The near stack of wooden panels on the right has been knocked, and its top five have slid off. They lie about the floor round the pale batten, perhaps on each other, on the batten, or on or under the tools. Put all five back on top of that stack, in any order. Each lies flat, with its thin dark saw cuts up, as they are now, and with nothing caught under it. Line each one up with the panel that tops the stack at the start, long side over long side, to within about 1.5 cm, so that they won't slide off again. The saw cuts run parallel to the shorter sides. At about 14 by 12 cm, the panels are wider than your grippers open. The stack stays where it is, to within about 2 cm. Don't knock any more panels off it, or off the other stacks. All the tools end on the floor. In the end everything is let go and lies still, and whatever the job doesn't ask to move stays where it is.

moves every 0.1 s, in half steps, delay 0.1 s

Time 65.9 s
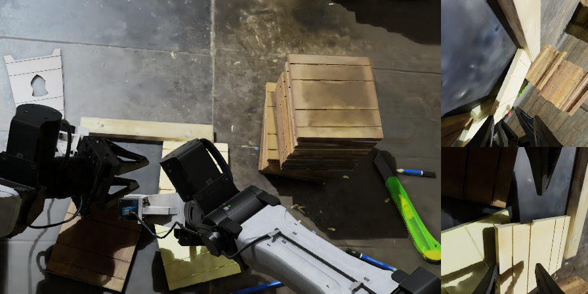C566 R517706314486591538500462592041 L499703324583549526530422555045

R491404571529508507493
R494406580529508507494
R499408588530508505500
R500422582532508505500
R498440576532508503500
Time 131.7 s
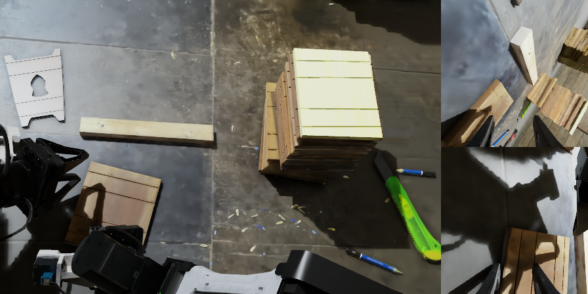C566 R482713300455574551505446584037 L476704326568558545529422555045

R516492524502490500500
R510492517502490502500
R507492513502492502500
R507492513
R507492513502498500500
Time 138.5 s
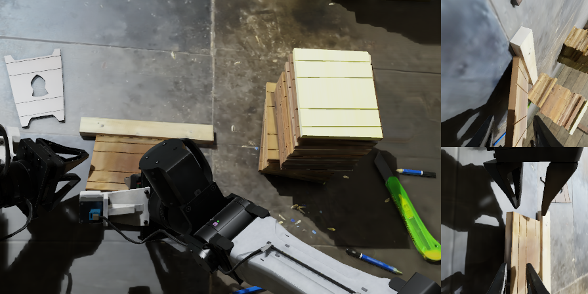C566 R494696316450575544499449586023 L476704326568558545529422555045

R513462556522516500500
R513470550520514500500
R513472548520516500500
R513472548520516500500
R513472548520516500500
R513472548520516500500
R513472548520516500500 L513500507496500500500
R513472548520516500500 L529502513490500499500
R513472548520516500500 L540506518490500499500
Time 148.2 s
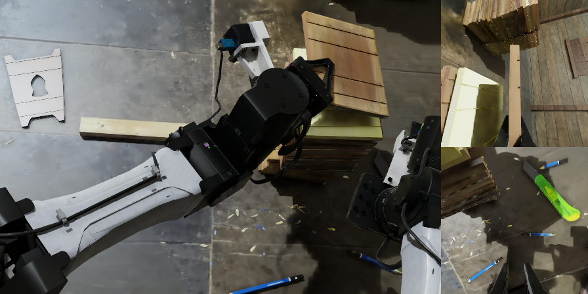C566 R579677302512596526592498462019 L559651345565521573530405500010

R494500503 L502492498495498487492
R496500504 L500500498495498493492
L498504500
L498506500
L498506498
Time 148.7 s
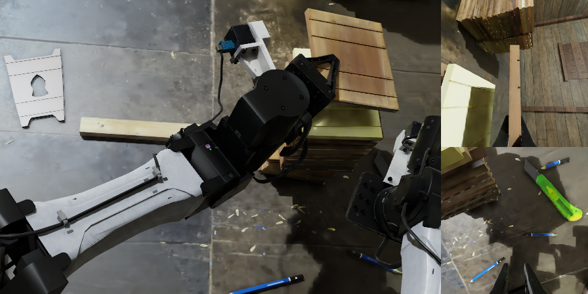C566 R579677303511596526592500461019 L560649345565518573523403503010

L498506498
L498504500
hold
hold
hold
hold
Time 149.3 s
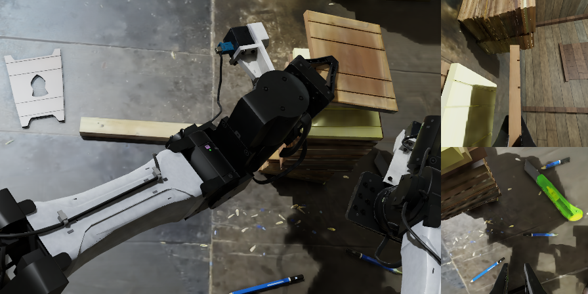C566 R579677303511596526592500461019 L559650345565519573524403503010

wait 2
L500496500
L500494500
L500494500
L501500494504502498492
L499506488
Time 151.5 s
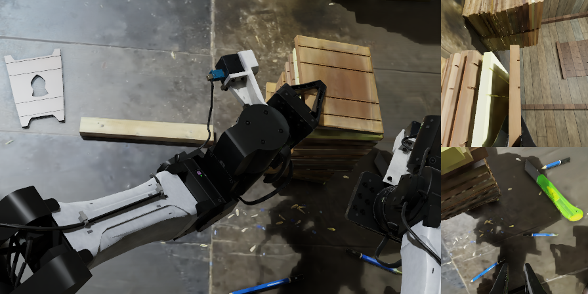C566 R579677303511596526592500461019 L558660342567514573521402500010

L504506500499500494492
L502510498
L502510498
L502510498
L502508498
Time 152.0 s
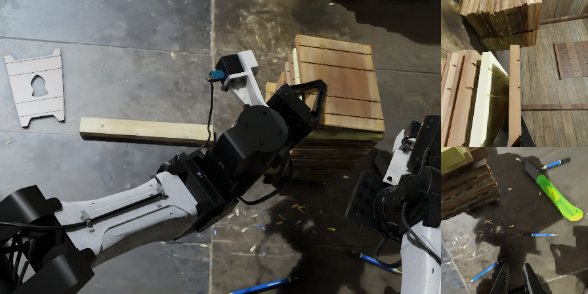C566 R579677303511596526592500461019 L559660342567513573519402500010

L502504498
L502504498
L502504498
L500504498
L500504500
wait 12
L502492500499500508537
L504480500498500516537
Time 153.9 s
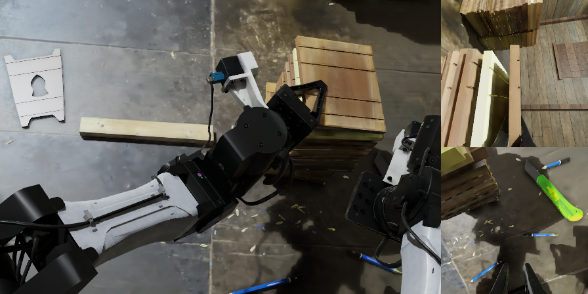C566 R579677303511596526592500461019 L559660342567511573517401500014

L506486499497500532527
L500516498493500550500
L496514496494500556500
L492512495496500558500
L480508496497498552500
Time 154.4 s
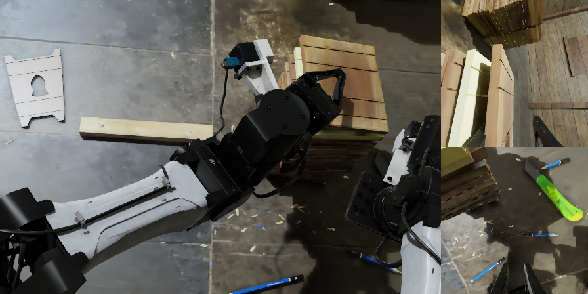C566 R579677303511596526592500461019 L562657342566523572532405501044

L472504495499498546500
L462498496501494532500
L450494497502490520500
L442490496501486514500
L438488498501482510500
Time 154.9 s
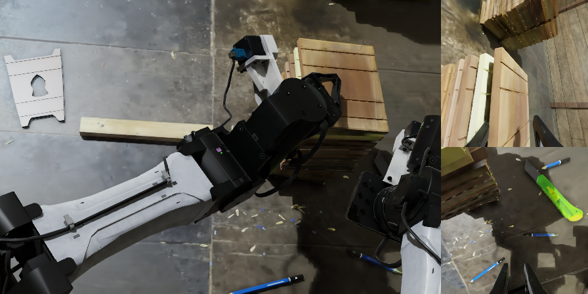C566 R579677303511596526592500461019 L559660342560536572550413502045

L436484500501478506500
L434478499502476502500
L430460501502474496500
L432438501503474488500
L429414503505480486500
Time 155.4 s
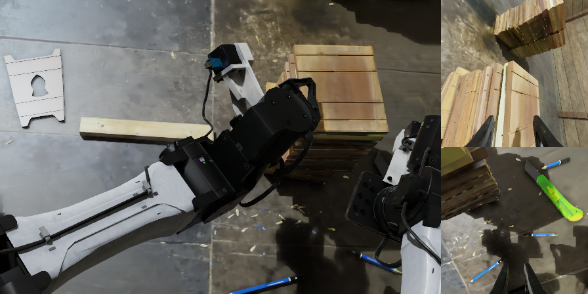C566 R579677303511596526592500461019 L550660340551539577553416507045

L423404504505484488500
L437426506503488492500
L455454504500492496500
L476480498
L484490496
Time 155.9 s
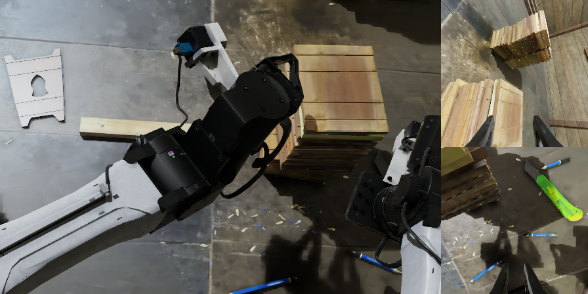C566 R579677303511596526592500461019 L542649341548534581548413508045

L484486498
L486484499
L486482499
L488480501
L492484501
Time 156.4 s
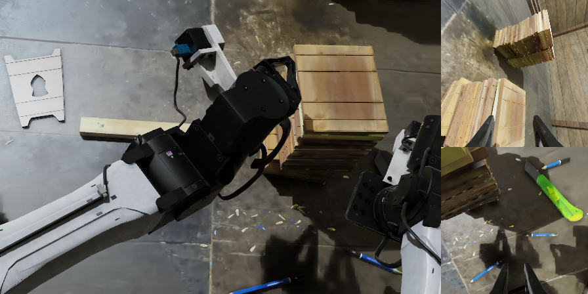C566 R579677303511596526592500461019 L541649341548536580549413510045

L496494502
hold
hold
hold
R501494492500500500540 L488498495500500500540
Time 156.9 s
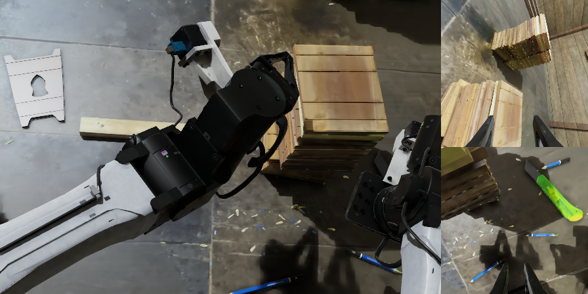C566 R579677303511596526592500461019 L540647341547534581548413509045

R499490486500500500540 L479492490500500500540
R500486480500502500540 L469488485500500500532
R500486476500500500537 L471482485502500500511
R500488476500500502527 L477484488502500500506
R500492480498500502509 L487494493
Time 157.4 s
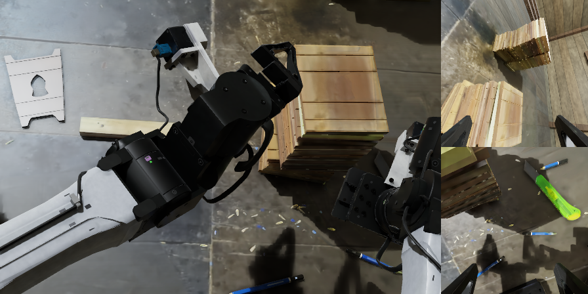C566 R579675301512595527592500461094 L535645339547534582547412509094

R498494484 L488500495
R498494484 L486502495
R498492482 L485500492
R498492482 L483494490
R498492482 L487494491
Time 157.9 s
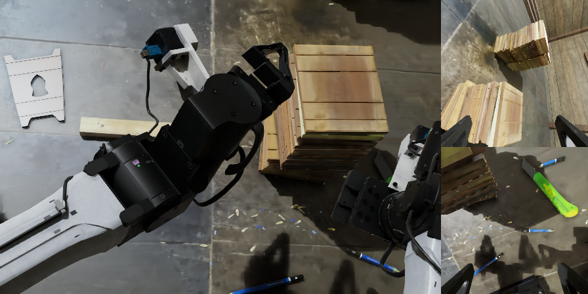C566 R579674300512596527592500461094 L533644338546534582547412510094

R497494486 L492498495
R499498488 L496502498
R499498490 L500506498
R499498492 L500506498
R499498492 L502504498
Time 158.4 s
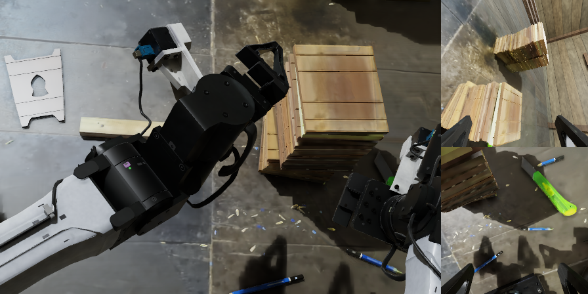C566 R579674299512596527592500461094 L531643337546534582547412510094

R499498494 L502504498
R498498496 L502502498
hold
hold
hold
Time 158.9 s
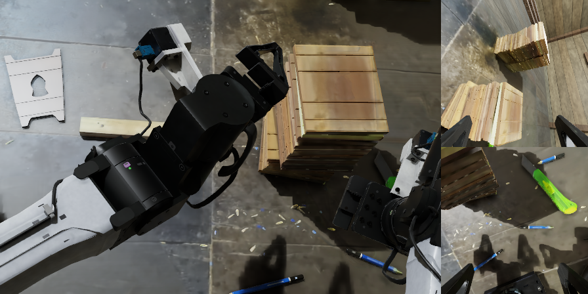C566 R579673298511596526592500461094 L531643337546534582548413510094

hold
hold
hold
hold
hold
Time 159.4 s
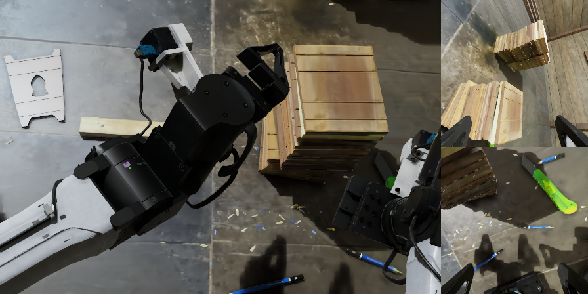C566 R578673298511596526592500461094 L531644337547534581548413509094

hold
hold
hold
hold
hold
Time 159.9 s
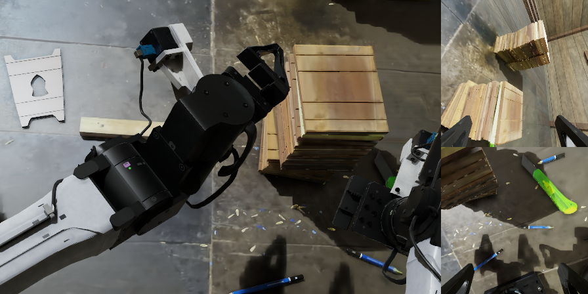C566 R578673298511596526592500461094 L531644337547534581548413509094

hold
hold
hold
hold
hold
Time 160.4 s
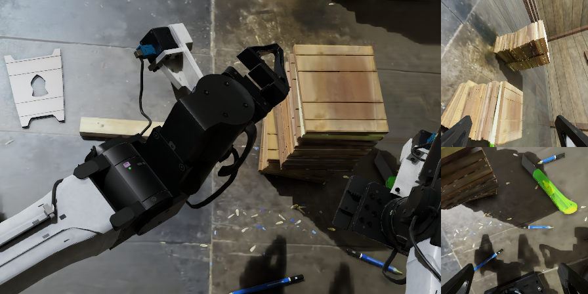C566 R578673298511596526592500461094 L531644337547534581548413509094

done
